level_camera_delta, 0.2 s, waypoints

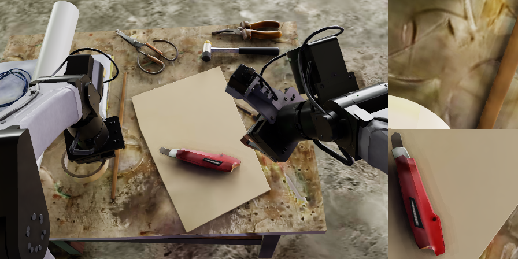R 58 574 338, -51 78 37, 58 -1 81, 49. L -236 682 357, -7 99 11, 96 4 27, 8. Camera 720, -7 86 51, 100 8 0

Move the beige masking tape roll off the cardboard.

R461519507506481504499 L479494500511497499492
